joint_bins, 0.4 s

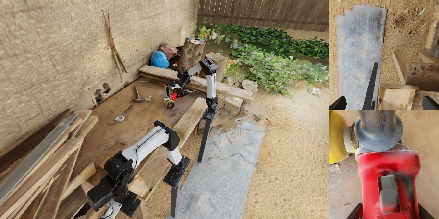R joints -20 104 61 -37 -37 -73, 356 -332 61, 33 52 -79, 83 -56 -2, 62. L joints 79 107 108 -83 -2 -17, 68 678 207, -1 13 -99, 100 9 0, 91. Camera -208 813 929, 40 -66 -63, -86 -51 0

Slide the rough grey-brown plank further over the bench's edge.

127 133 126 132 126 128 59 128 128 128 128 128 128 249
